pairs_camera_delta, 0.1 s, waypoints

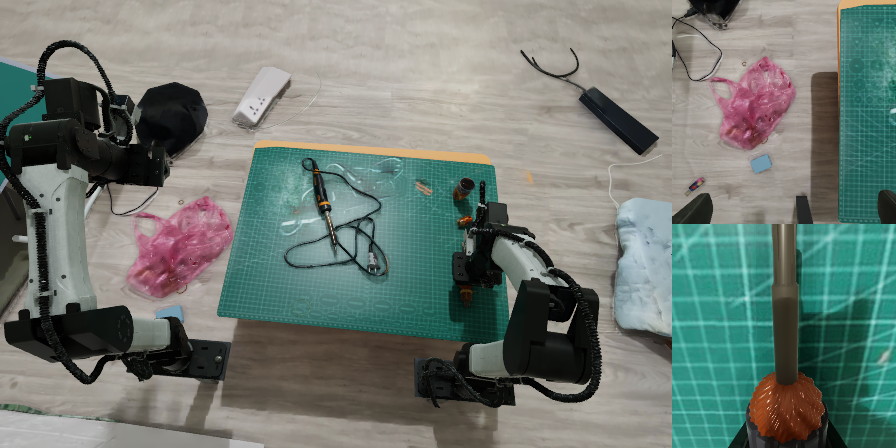R 305 131 975, -2 42 91, 100 10 -3, 36. L -364 -101 768, 2 0 100, 100 6 -2, 94. Camera 942, 2 -46 -89

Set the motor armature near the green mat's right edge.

R: position x=+1 y=-5 z=+1 rotation rx=+1.8 ry=+0.4 rz=+0.3 grip=+5 | L: position x=+18 y=+0 z=+11 grip=-40
